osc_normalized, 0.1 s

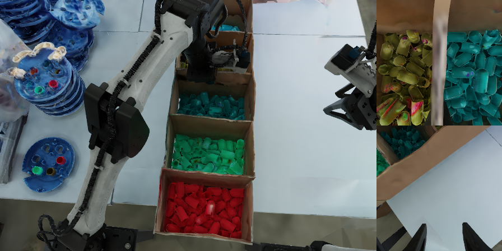R 328 -263 276, 29 44 -85, 81 -58 -2, 46. L 431 0 164, -3 -29 -96, -100 3 3, 5. Camera 60 -3 784, 35 7 -93, 10 -99 -4

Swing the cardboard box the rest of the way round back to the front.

[0.000, 0.000, 0.000, 0.000, 0.000, 0.000, -0.01, -0.001, 0.000, -0.002, 0.000, 0.000, 0.000, 1.00]
